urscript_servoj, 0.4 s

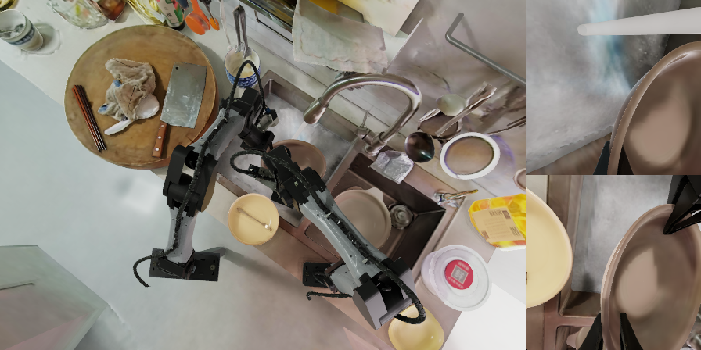R joints 37 87 65 -57 3 -35, 248 -55 116, 18 7 -98, 93 -33 15, 16. L joints -20 133 100 -61 39 0, 364 -11 33, -26 -57 -78, -23 -75 62, 6. Camera 101 -3 952, 20 1 -98, 7 -100 0
servoj([0.6450, 1.5217, 1.1413, -0.9972, 0.0537, -0.6040]) # right
rq_move(211) # right
servoj([-0.3411, 2.3214, 1.7498, -1.0720, 0.6773, 0.0056]) # left
rq_move(239) # left

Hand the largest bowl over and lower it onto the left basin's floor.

servoj([0.6467, 1.5239, 1.1484, -1.0224, 0.0528, -0.6102]) # right
rq_move(91) # right
servoj([-0.3351, 2.3176, 1.7520, -1.0790, 0.6932, 0.0180]) # left
rq_move(255) # left
